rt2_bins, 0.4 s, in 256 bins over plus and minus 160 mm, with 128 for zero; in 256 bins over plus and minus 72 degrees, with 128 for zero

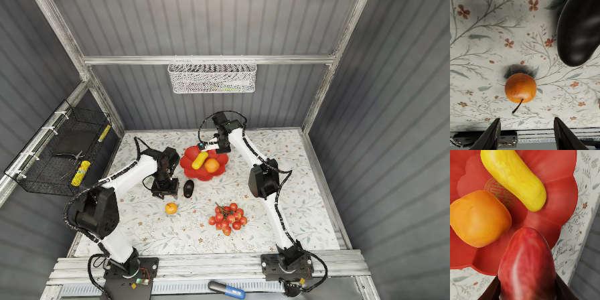R 503 -40 120, 31 25 -92, 91 21 36, 43. L 255 177 97, -16 -3 -99, 0 -100 3, 53. Camera -129 -63 893, 63 -1 -78, -2 -100 -1

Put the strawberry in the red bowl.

0 135 125 99 126 132 127 255 128 127 128 128 128 128 114
